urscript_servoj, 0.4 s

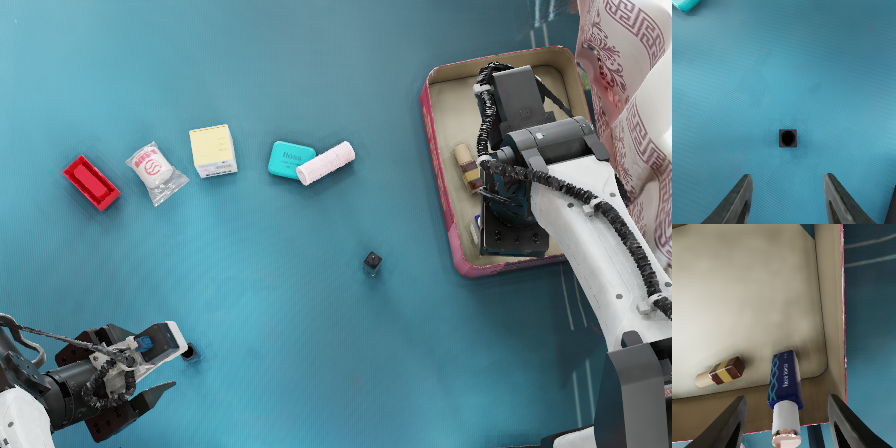R joints 10 95 65 -60 1 106, 282 -181 85, 1 -2 -100, -100 10 -1, 58. L joints 38 64 29 -64 38 106, 145 214 72, 28 -56 -78, -90 -44 0, 51. Camera 60 19 1058, 23 -1 -97, -6 -100 0
servoj([0.1819, 1.6534, 1.1369, -1.0477, 0.0156, 1.8488]) # right
rq_move(97) # right
servoj([0.6703, 1.1245, 0.4991, -1.1208, 0.6604, 1.8543]) # left
rq_move(116) # left

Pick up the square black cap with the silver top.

servoj([0.1825, 1.6468, 1.1421, -1.0514, 0.0061, 1.8422]) # right
rq_move(95) # right
servoj([0.6736, 1.1198, 0.4993, -1.1260, 0.6742, 1.8500]) # left
rq_move(115) # left
